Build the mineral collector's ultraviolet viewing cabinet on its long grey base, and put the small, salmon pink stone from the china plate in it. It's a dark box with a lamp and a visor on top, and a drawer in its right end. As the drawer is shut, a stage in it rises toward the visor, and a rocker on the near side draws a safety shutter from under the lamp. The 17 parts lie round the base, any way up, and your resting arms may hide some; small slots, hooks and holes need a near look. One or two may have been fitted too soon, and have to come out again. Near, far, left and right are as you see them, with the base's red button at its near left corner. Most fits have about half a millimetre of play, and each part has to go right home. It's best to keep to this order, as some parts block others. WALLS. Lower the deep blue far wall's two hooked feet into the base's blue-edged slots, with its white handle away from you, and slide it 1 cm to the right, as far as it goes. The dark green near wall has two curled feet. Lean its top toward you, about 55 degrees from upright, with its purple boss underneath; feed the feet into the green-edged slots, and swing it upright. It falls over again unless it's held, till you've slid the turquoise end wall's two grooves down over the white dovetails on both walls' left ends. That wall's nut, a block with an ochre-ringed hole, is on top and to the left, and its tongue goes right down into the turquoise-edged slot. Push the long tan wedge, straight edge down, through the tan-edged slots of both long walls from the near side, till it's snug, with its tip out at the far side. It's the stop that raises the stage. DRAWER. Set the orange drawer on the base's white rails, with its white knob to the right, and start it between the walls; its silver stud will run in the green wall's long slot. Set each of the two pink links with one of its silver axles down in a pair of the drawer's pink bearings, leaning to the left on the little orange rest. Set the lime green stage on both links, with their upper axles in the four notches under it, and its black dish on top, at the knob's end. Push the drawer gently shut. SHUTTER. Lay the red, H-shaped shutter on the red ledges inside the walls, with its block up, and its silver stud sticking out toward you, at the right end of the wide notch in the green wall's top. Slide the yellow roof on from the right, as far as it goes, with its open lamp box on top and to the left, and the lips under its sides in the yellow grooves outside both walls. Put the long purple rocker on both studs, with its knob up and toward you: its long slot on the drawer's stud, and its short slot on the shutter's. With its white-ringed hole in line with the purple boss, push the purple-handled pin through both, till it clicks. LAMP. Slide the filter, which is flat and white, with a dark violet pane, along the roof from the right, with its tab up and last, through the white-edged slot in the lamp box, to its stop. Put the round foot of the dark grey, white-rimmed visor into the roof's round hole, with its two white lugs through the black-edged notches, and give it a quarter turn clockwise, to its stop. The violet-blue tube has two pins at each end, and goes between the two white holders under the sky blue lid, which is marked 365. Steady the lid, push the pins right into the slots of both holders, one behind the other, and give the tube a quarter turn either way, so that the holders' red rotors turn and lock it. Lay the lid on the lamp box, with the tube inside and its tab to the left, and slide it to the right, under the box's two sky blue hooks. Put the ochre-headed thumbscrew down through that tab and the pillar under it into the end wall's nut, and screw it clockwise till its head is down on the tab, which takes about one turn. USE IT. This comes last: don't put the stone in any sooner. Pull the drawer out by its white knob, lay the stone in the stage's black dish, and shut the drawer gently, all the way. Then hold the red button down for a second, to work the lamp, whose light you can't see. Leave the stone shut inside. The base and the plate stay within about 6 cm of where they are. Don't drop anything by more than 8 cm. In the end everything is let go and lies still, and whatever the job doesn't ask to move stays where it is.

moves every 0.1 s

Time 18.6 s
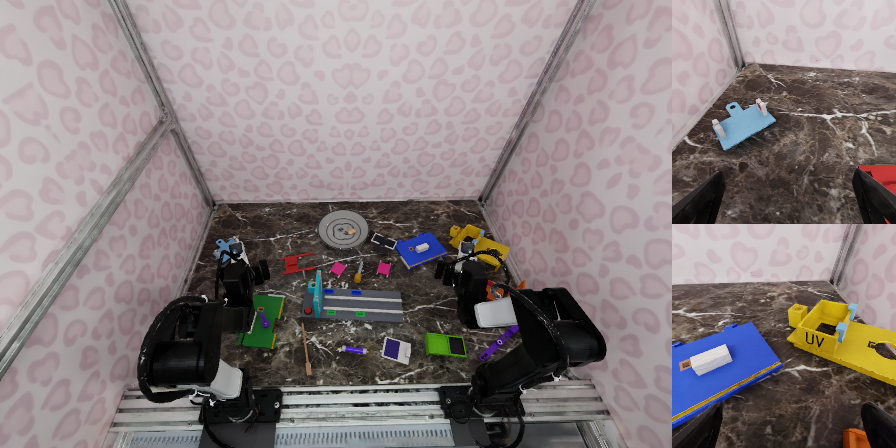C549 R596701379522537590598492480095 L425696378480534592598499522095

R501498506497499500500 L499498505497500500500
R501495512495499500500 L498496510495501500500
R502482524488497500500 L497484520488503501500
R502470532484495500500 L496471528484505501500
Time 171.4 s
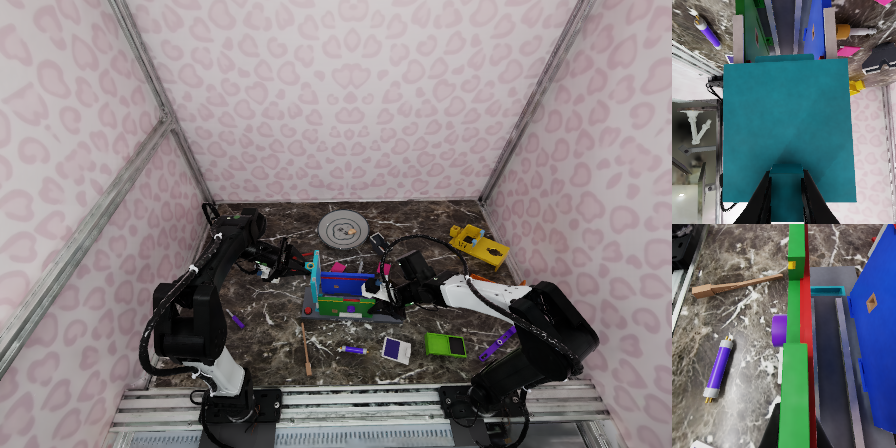C549 R520703337425566498502505600010 L480669350587550494507499600022

R502505497 L500502500
R502505497
R502505497
R502505497
R502505497 L500506502501499501490
R502505497 L500511505503499501490
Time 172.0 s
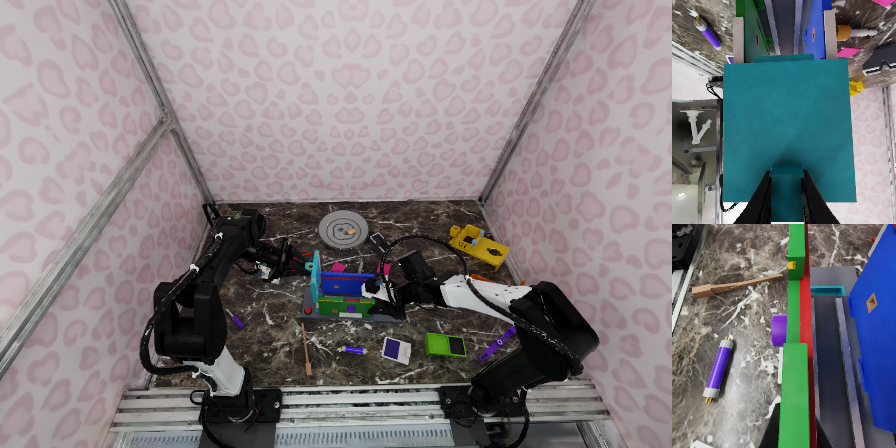C549 R520703337425566498502505600010 L480670350587550494507500600022

R502505497 L500517505503499501490
R502505497 L500518505503499501490
R502505497 L500519505
R502505497 L501519505
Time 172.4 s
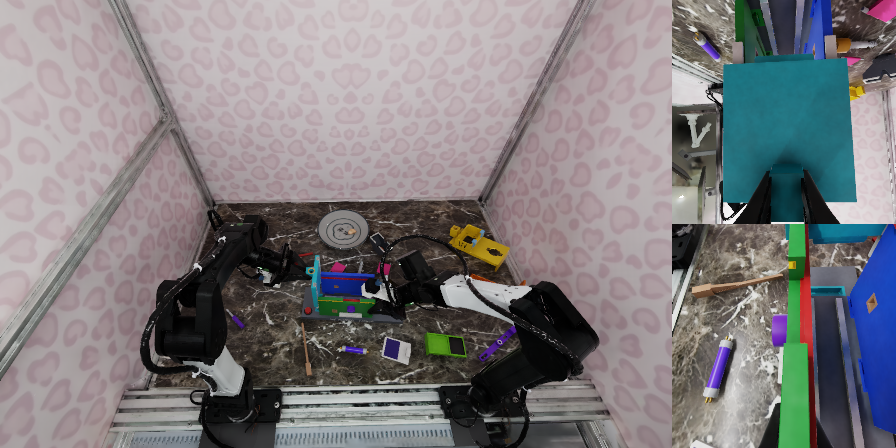C549 R520703337425566498502505600010 L480676350587550494507499600022

R502505497 L501520505
R502505497 L501520505
R502505497 L501520505
R502505497 L501521505
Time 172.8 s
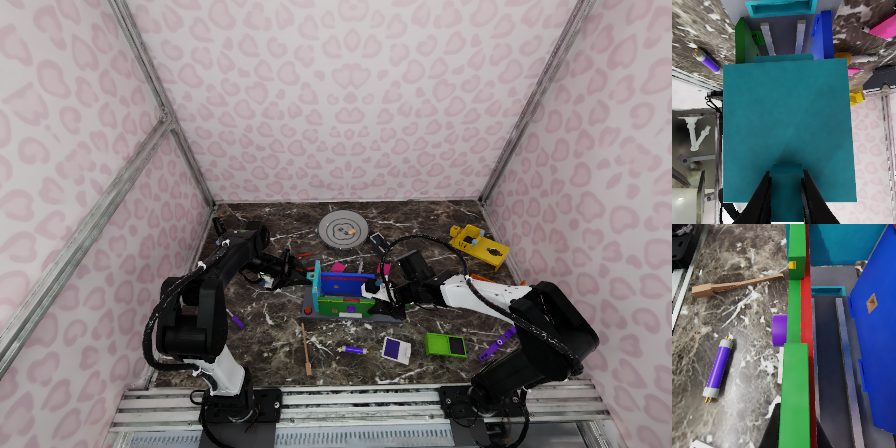C549 R520703337425566498501505600010 L480683350586550495507499600022

R502505497 L501521505
R502505497 L501520505
R502505497 L501518504502500501490
R503505497 L501516503
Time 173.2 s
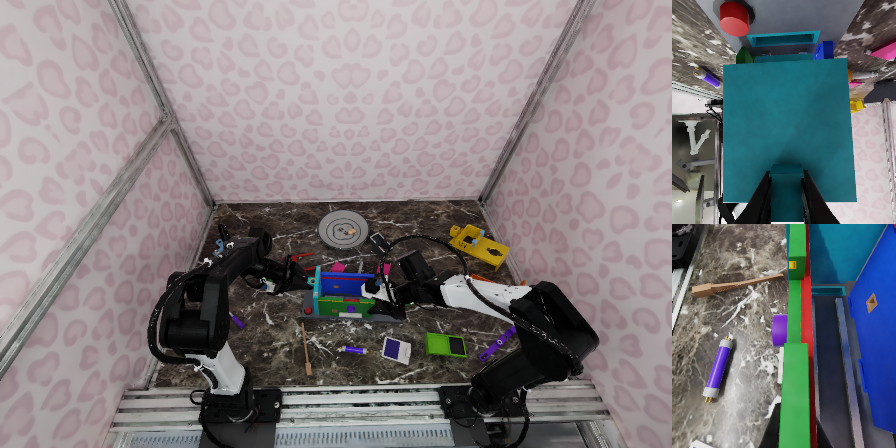C549 R520703337425566498501505600010 L480689350586551495507499600022

R502505497 L501511503
R502505497 L500510502
R503505497 L500510502500500500490
R503505497 L500510502
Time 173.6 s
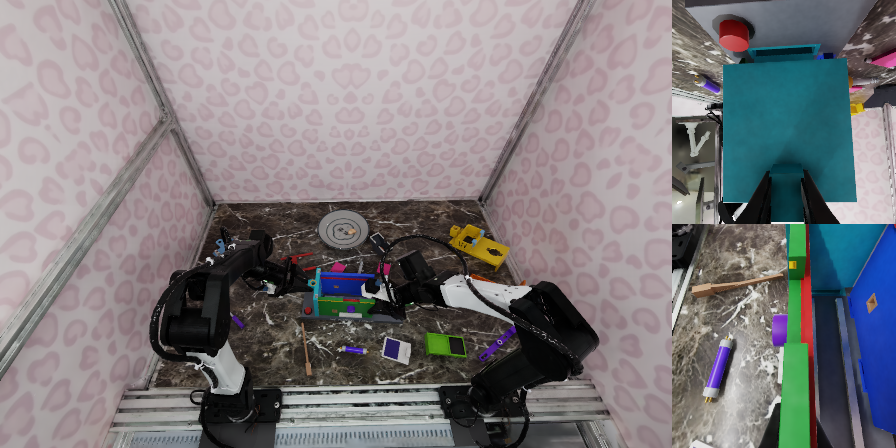C549 R520703337425566498501505600010 L480692350586551495507499600022

R503505497 L499511501500500501490
R502505497 L498509500500500502490
R502505497 L498508499499500503490
R502505497 L498509498499500504490
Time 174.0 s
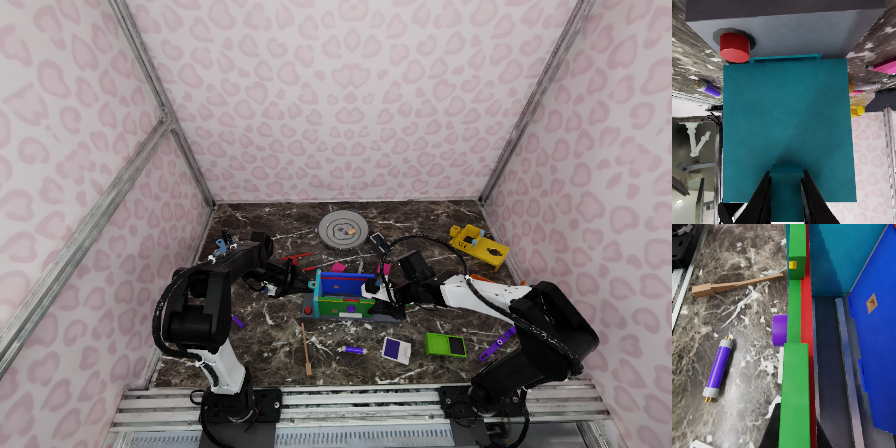C549 R520703337425566498501505600010 L480694350586551494507500600022

R502505497 L497510498499500504490
R503505497 L497510498499500504490
R502505497 L497510498499500504490
R502505497 L497509498499500504490
R502505497 L497509498498500504490
R503505497 L497508498498500504490
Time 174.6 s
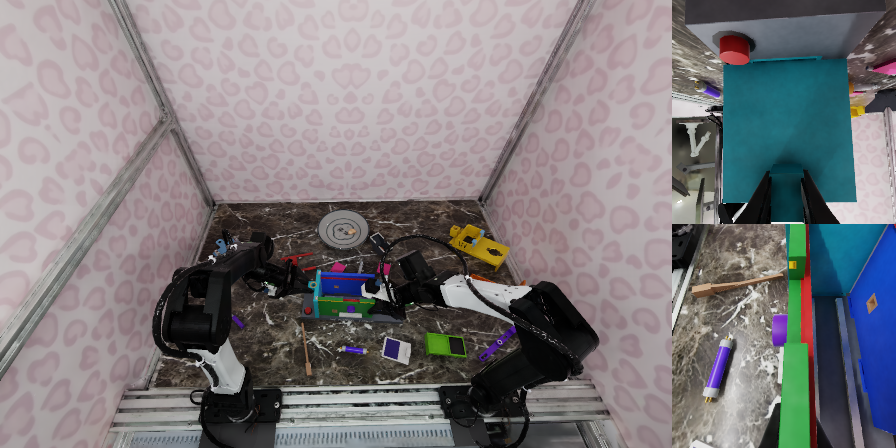C549 R520703337425566498501505600010 L480694350586551494507500600022

R502505497 L497508498498500504490
R502505497 L498507498499500503490
R502505497 L498506498499500503490
R502505497 L498506498499500503490
R503505497 L498506498499500503490
R503505497 L498506498499500503490
R502505497 L498506498499500503490
R502505497 L498506498499500503490
R502505497 L498506498499500503490
R502505497 L498506498499500503490
R503505497 L498506498499500503490
R502505497 L498506498499500503490
R501503498499500499491 L499503499499500502490
R500500499500500500491 L500501499500500500490
R500500499500500500515 L500501499500500500514
R500501499500500500515 L500501499500500500514
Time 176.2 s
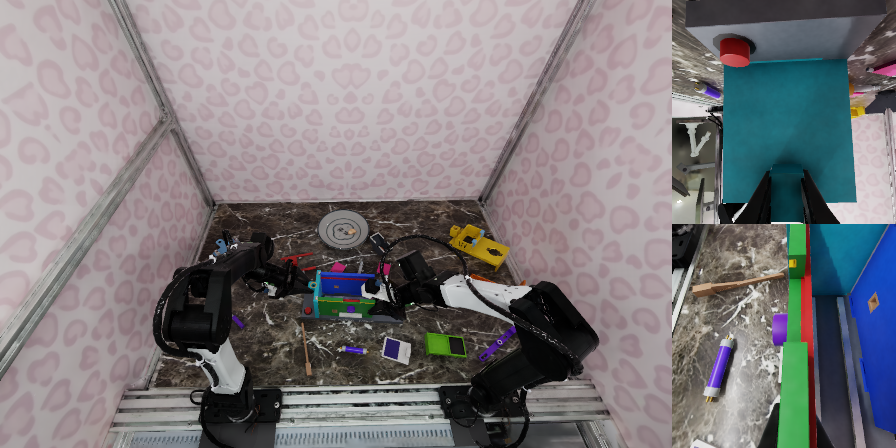C549 R520705336426567496501507600017 L480696350585553494507500600028

R500500499500500500512 L500501499500500501513
R494489509505500504500 L503492502501500496500
R493487509505499505500 L505488504502500494500
R493487509505499506500 L505488504502500494500
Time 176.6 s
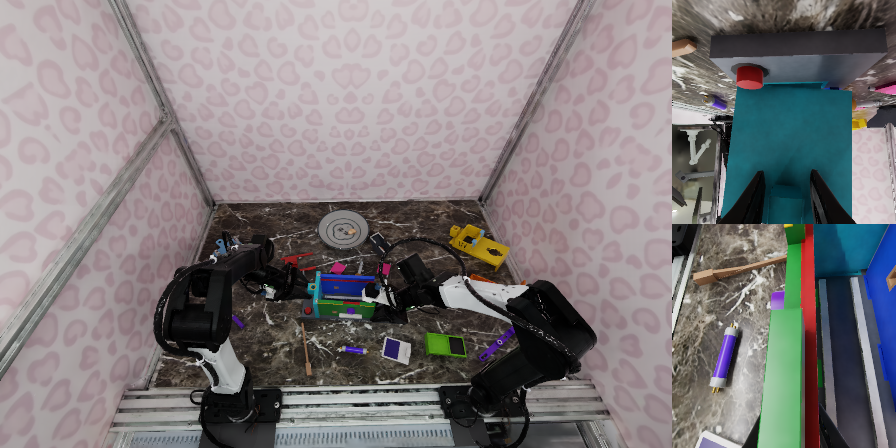C549 R522707335428570495502509600024 L479698349583556493507502600035

R492487509505499506500 L505488504502500494500
R492487509505499506500 L504489504502500495500
R493487509505499505500 L503491504502500497500
R493487509505499505500 L502493503
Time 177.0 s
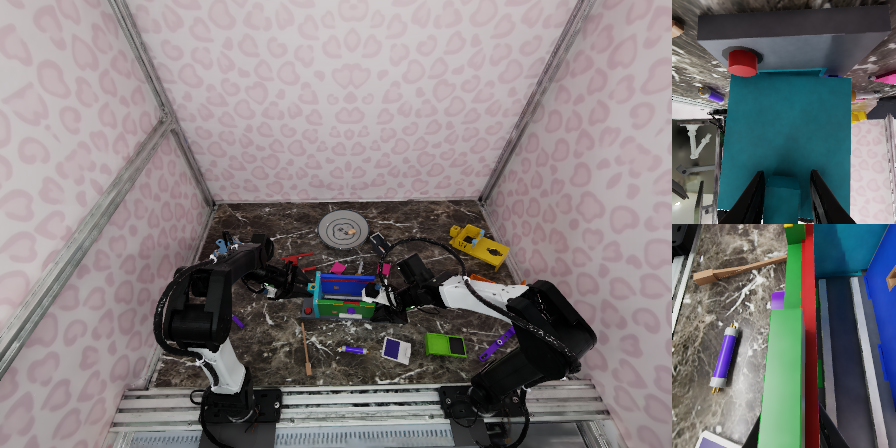C549 R522707335428570495502509600024 L480696350585553494507501600035

R493487508505500505500 L501496502
R493488508505500505500 L500498500
R493488508505499505500
R494488507504499505500
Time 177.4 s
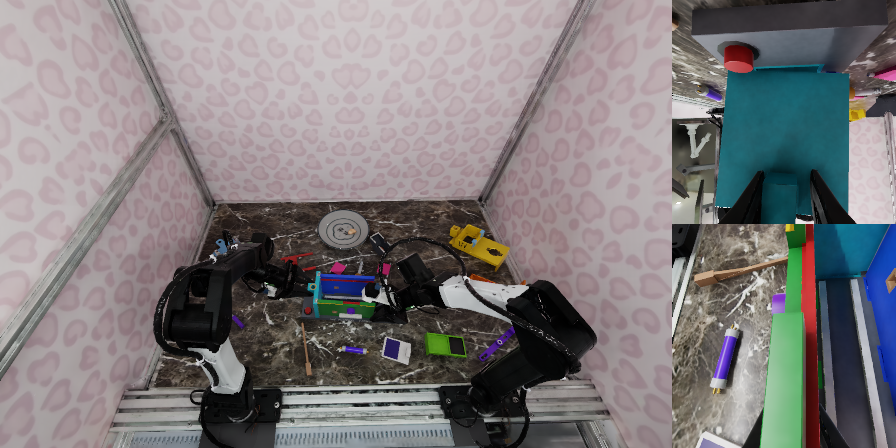C549 R521706335428569495501509600024 L480695350585552494507501600035

R494490507504500504500
R497493507504501503500
R499496506504501501500
R500498505503501500500
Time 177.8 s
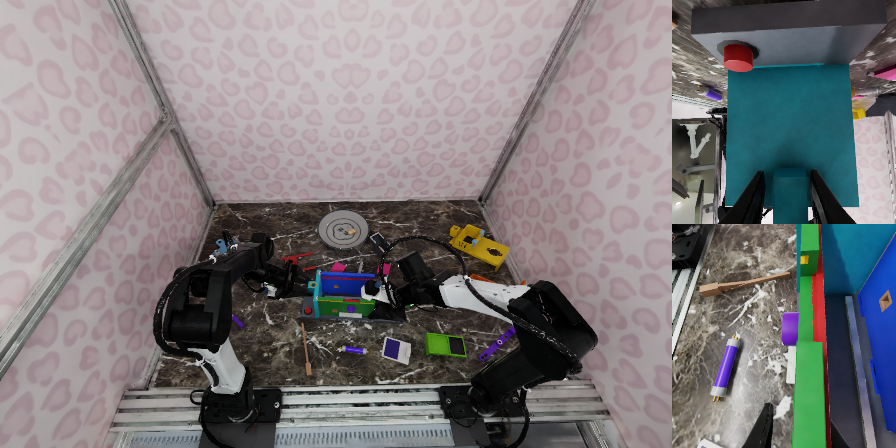C549 R520704335425566495500507600024 L480695350585552494507500600035

R501500504
R502502503
R502502503
R502502503
R502502503
R502502502
R502502502
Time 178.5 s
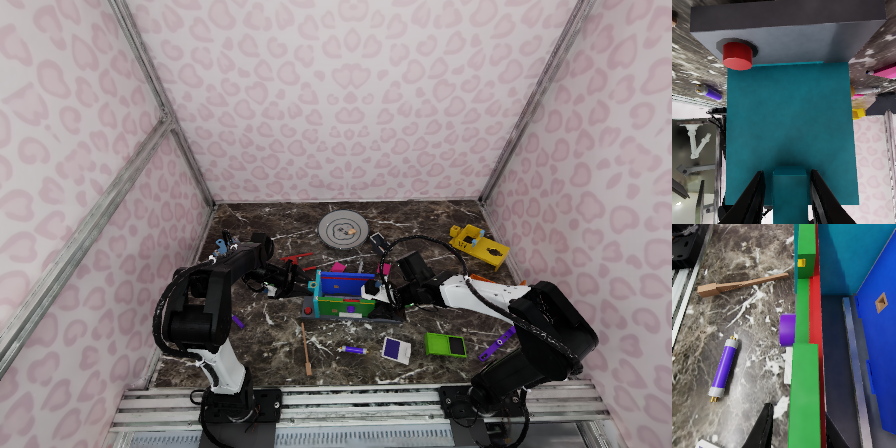C549 R520704336425566496500506600024 L480695350585552494507500600035

R501501501
hold
hold
hold
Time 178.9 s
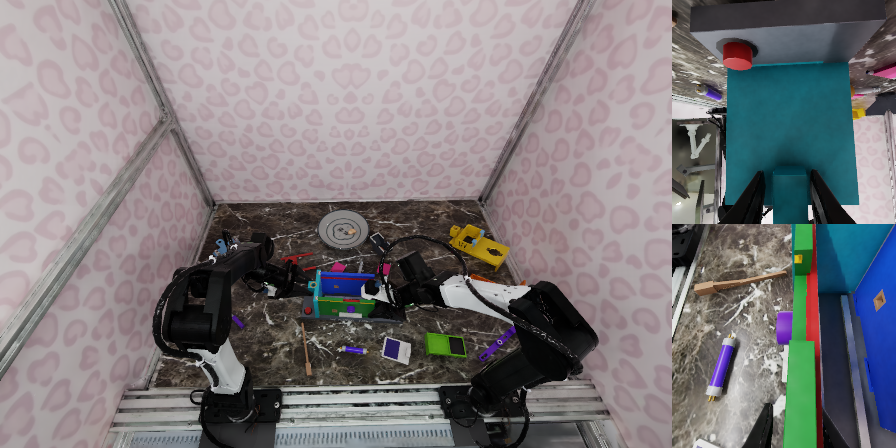C549 R520704336425567497501506600024 L480695350585552494507500600035

hold
R511498490496497498500 L491495490497503500500
R521496480492494496500 L482489479494506500500
R526485486495496498500 L476479488495502498500
R525475496498498501500 L471474501496498497500
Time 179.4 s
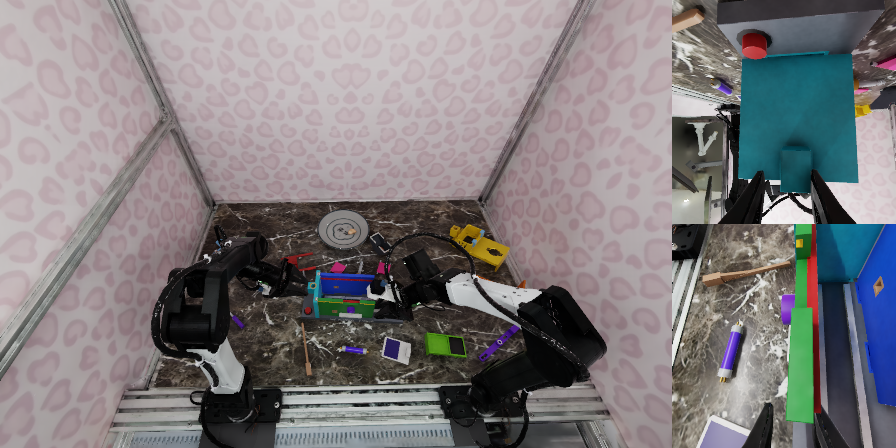C549 R525702335428569496501507600024 L476690349585552492510500600035

R518476501500500503500 L479469504498497497500
R511480503501500503500 L489465503500498496500
R504491497498498502500 L497464497500500495500
R501496494497497502500 L499460495501500494500
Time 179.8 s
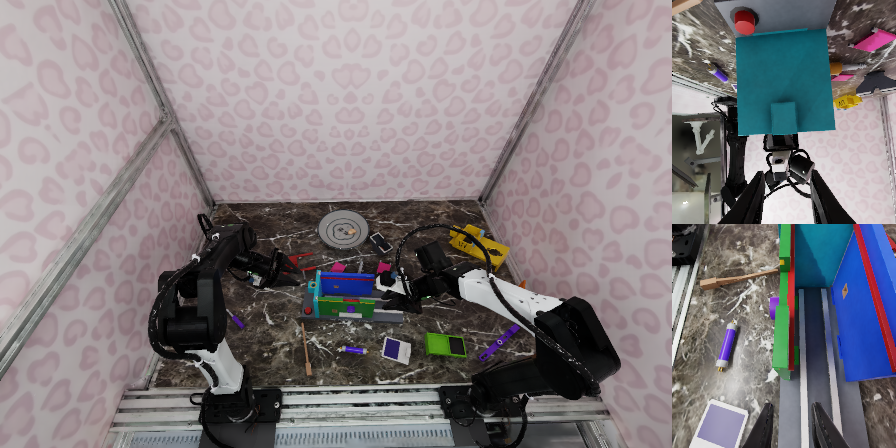C549 R529696338427568500503503600024 L472680351586551495509496600035

R508495487487504503500 L499455495503499494500
R516493482478511504500 L499454495503499493500
R537484483471525507500 L498457493502499495496
R552478483467536510500 L497460492502499496500
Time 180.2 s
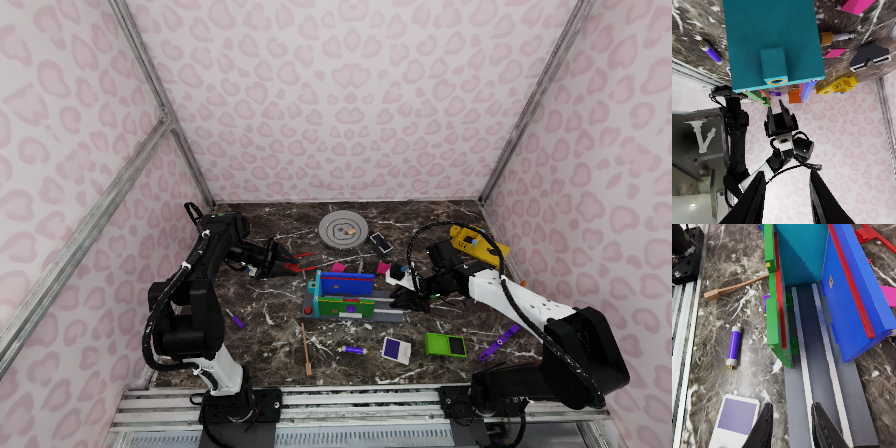C549 R535692339425566502514513598024 L471669351587550498509489599034

R562477481469543514500 L502470488502501501500
R562478479471546517500 L507478484503504505500
R551485478477540517500 L514496480500508509500
R540491480483534516500 L518511477496510512500
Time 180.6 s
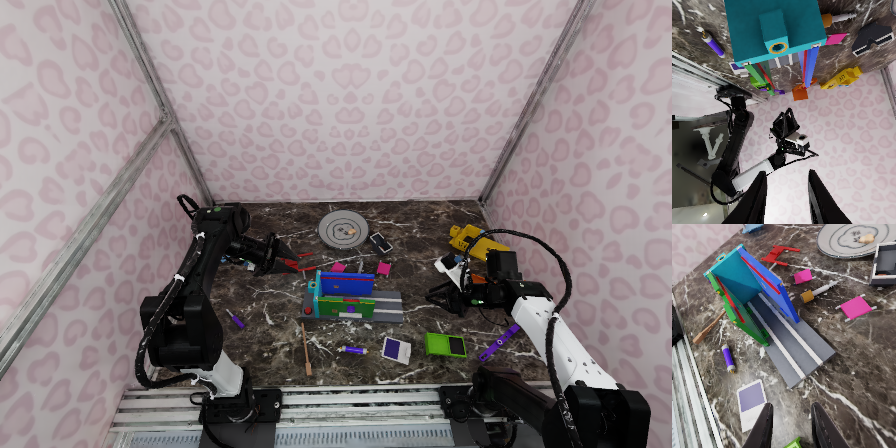C549 R561682338427558536561533572024 L474660347584554496516483597032

R523498483487522513500 L517524475493511514500
R512502486491514510500 L514530475492510516500
R501503489492506508500 L511533474493509517500
R496505491493502507500 L509534474494509518500
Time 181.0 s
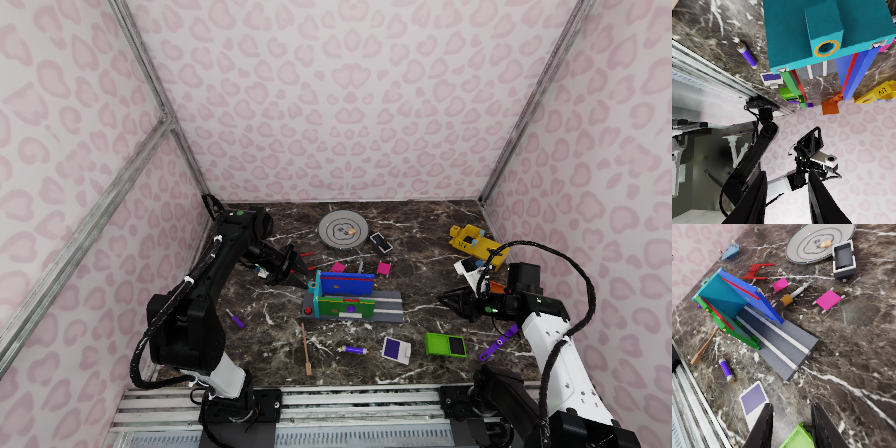C549 R567681336431556546571539559024 L481667338574565481531491595032

R494505492494500506500 L507534475496509518500
R495505493494499506500 L506534476498509519500
R495505493495499506500 L504534476499509520500
R495505494495499505500 L503534477500510520500
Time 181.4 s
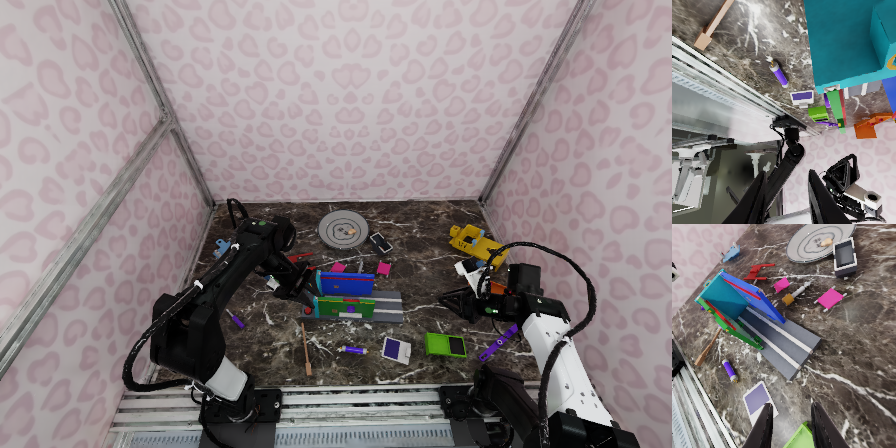C549 R566681336430556545570541558024 L485676328559576471546499589032

R495505495496499504500 L500534477502509521500
R497503497497499503500 L498535477503509521500
R498501498 L495535477505510522500
L494534479507510522500
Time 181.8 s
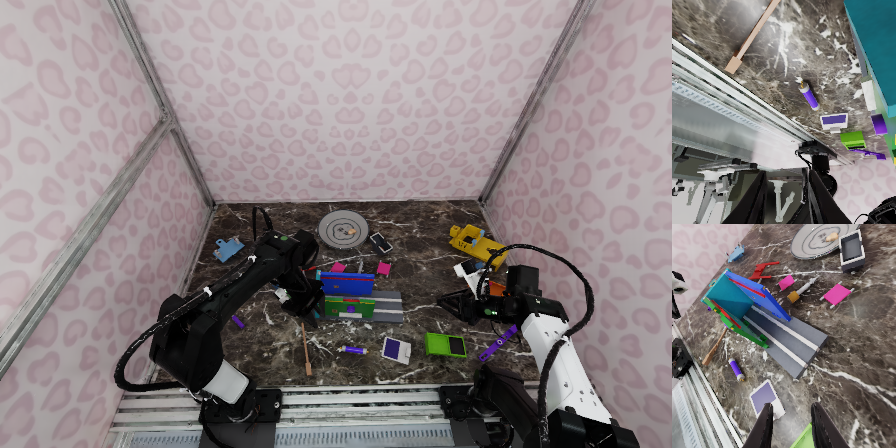C549 R565682335428554543569545557024 L486684319538586466558506581032

L492535481509510523500
L490535482511510523500
L488533483514511523500
L488532484515512522500
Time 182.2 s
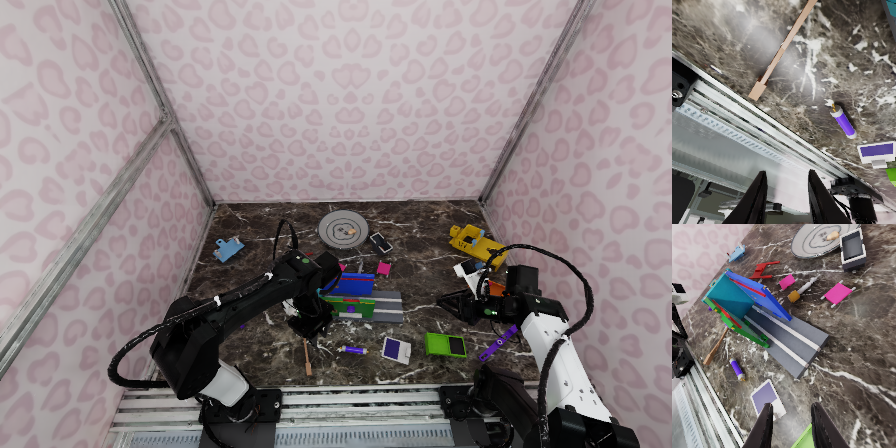C549 R565682334428554543568546557024 L486693310514594470570512571032

L487530487518512521500
L486528489519512520500
L485526493522511518500
L486523496523511516500
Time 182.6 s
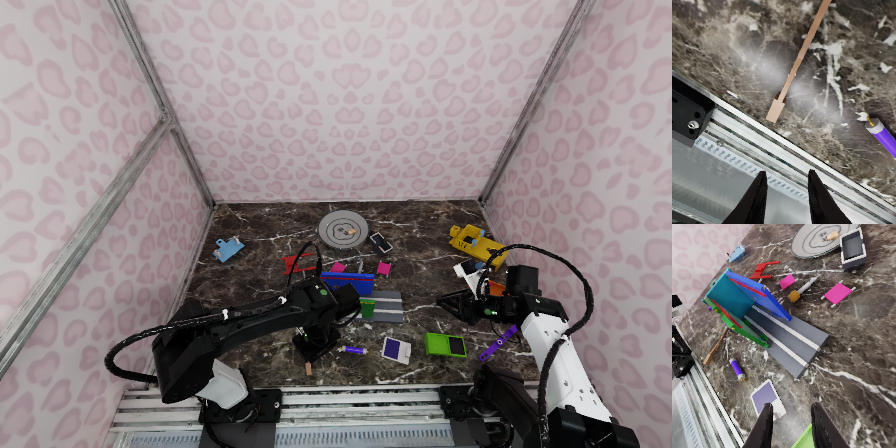C549 R565682334428554543568546557024 L484700303495598483579514560032

L487521498525511513500
L488519501526512511500
L489516503527512508500
L491513505528512507500
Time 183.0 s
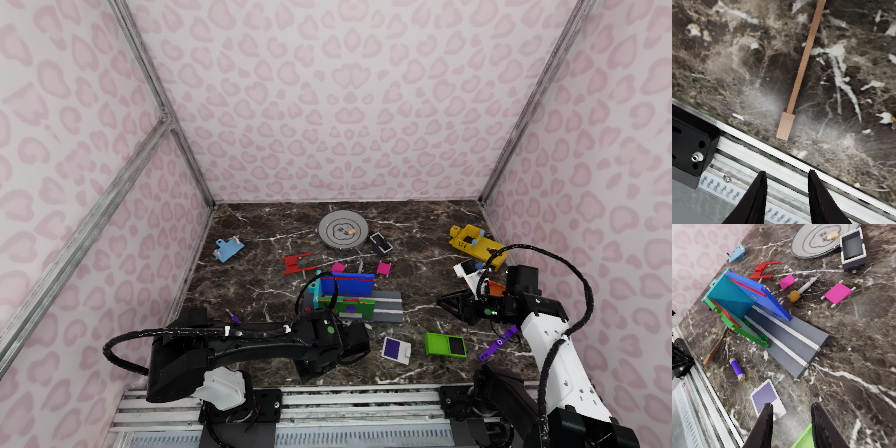C549 R565682334428554543568546557024 L481705299484598506587511547032

L494510507529512504500
L496509507529513502500
L495508505527513500500
L495506503525514499500
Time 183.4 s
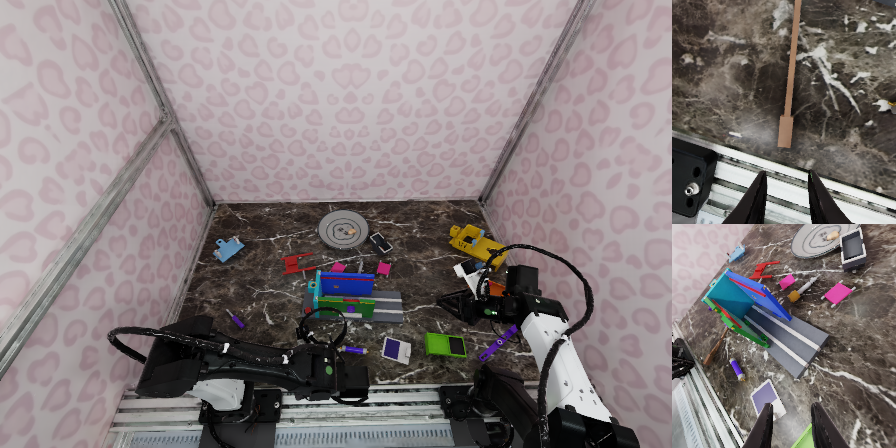C549 R565682334428554543568546557024 L480708296486593534595504529031

L495505502519512499500
L494505502514509500500
L495503505509504500500
L496502507507501501500
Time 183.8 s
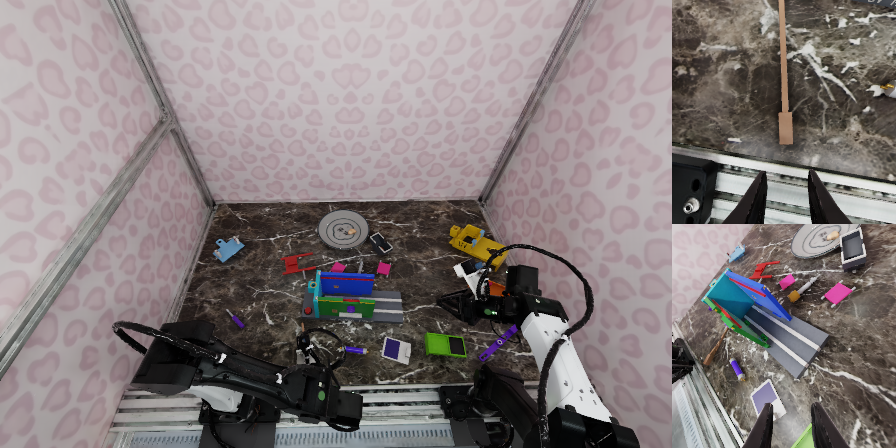C549 R565682334428554543568546557024 L479709294491589544598500519031

L496501508506500501500
L496501508505500501500
L496502507505500501500
L496502507505500501500
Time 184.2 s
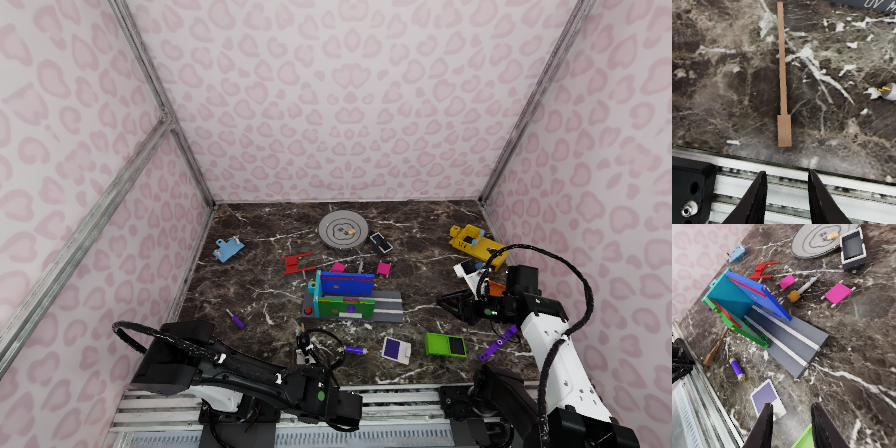C549 R565682334428554543568546557024 L479709295491588546598500519031

L496502506504500501500
L497501504503500501500
L499500502
hold
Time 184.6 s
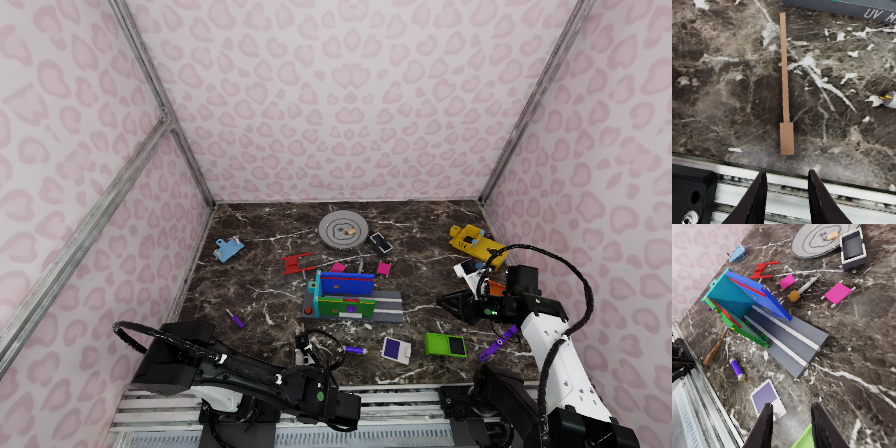C549 R565682334428554543568546557024 L479709296491587549598499519031

hold
hold
hold
L508508503499501497500
L516514507499503494500
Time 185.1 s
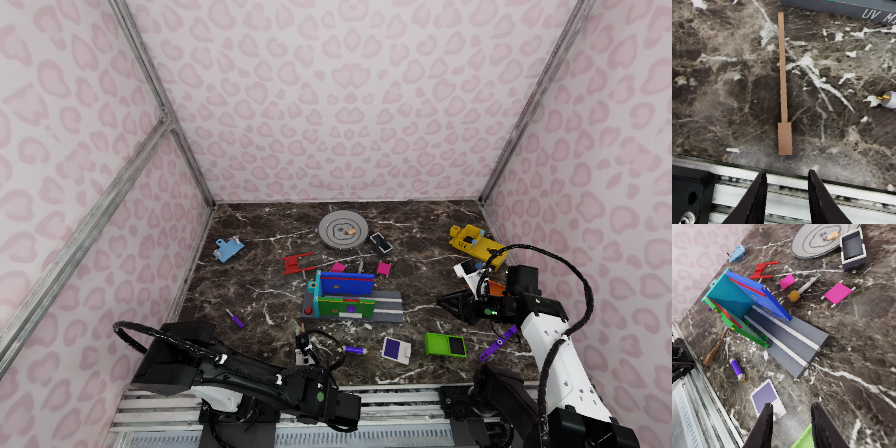C549 R565682334428554543568546557024 L479710296493587549598498519031

L517514507499503494500
L509514509500502497500
L503513509500501499500
L497514510501500502500
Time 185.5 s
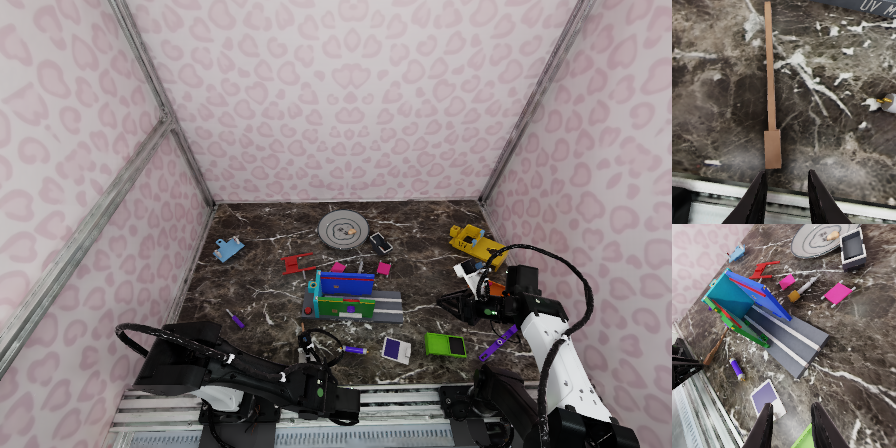C549 R565682334428554543568546557024 L481715298495587549598496518031

L497511508
L499509507
L499508507
L499508507500500501500
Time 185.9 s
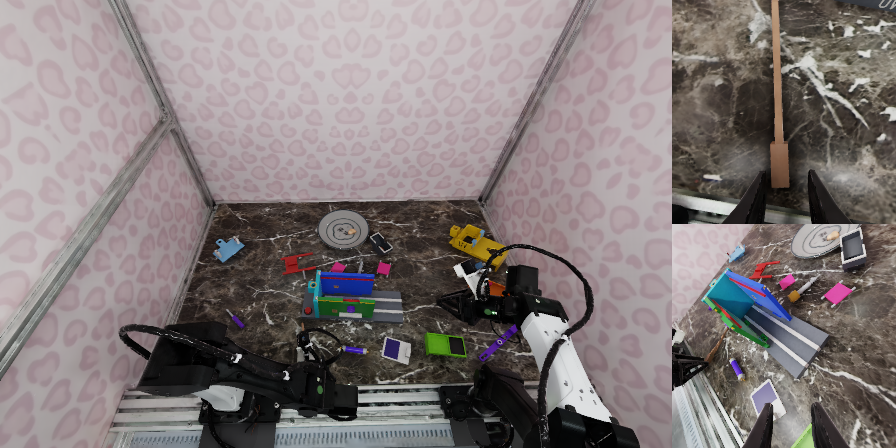C549 R565682334428554543568546557024 L479718300493587549598497519031

L500505505
L499505505
L497505505500500502500
L494505505
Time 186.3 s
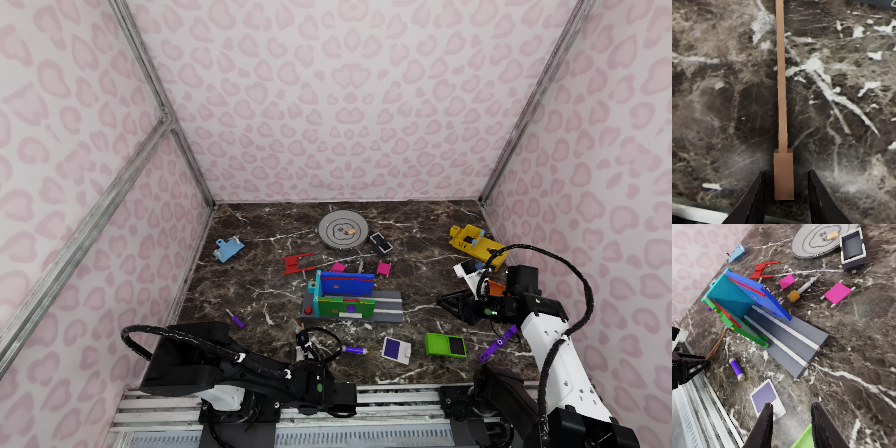C549 R565682334428555543568546557024 L478719301492587549598498520031

L497503504
L498502503
L500501502
L500501502
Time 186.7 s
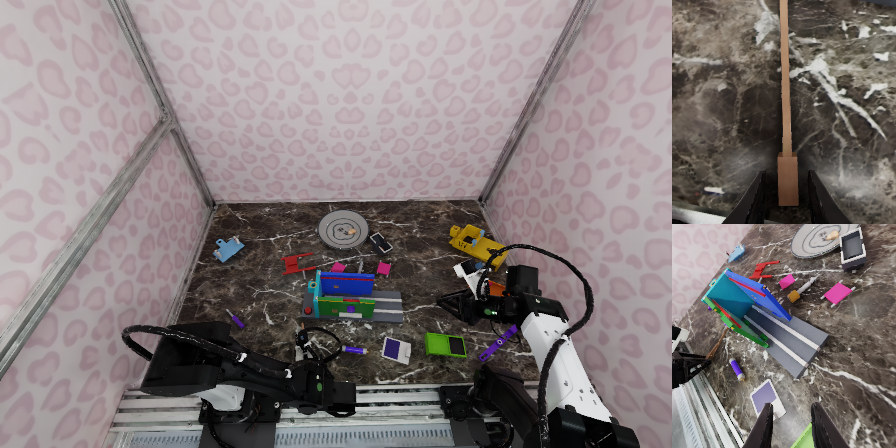C549 R565682334428555543568546557024 L478720301491587549598499520031

L500501502
L500501502
hold
hold
